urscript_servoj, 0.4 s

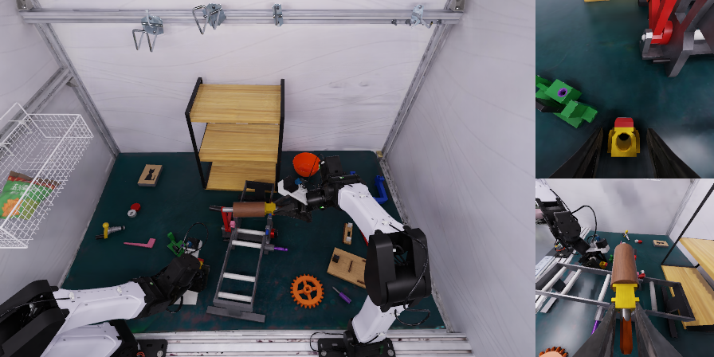R joints 9 96 75 -45 -64 -69, 330 -99 205, 3 91 -40, 100 -1 7, 25. L joints -47 72 16 6 -22 -25, 234 149 20, 68 -18 -71, -25 -97 1, 57. Camera -139 -67 873, 66 0 -75, -1 -100 0
servoj([0.1562, 1.6842, 1.3055, -0.7889, -1.1164, -1.2098]) # right
rq_move(187) # right
servoj([-0.8149, 1.2544, 0.2835, 0.0994, -0.3754, -0.4317]) # left
rq_move(96) # left

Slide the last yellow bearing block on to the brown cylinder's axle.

rq_move(255) # right
servoj([-0.8159, 1.2590, 0.2808, 0.1019, -0.3734, -0.4287]) # left
rq_move(109) # left
